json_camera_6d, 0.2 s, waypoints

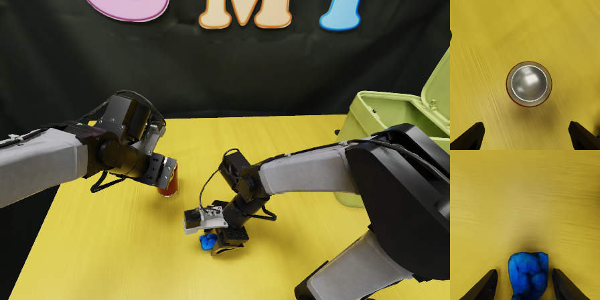R -33 221 563, -54 72 43, -30 -65 70, 60. L -176 49 562, 9 23 97, 96 24 -14, 91. Camera 568, 8 -74 -67
{"right": {"position": [-0.033, 0.221, 0.563], "rotation": [-0.782, -0.246, -0.573, -0.305, -0.650, 0.696], "gripper": 0.060}, "left": {"position": [-0.176, 0.049, 0.562], "rotation": [0.262, -0.945, 0.198, 0.961, 0.237, -0.140], "gripper": 0.091}}

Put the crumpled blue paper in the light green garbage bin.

{"right": {"position": [-0.037, 0.223, 0.569], "rotation": [-0.786, -0.255, -0.563, -0.291, -0.651, 0.701], "gripper": 0.051}, "left": {"position": [-0.174, 0.023, 0.535], "rotation": [0.255, -0.956, 0.146, 0.962, 0.234, -0.143], "gripper": 0.092}}
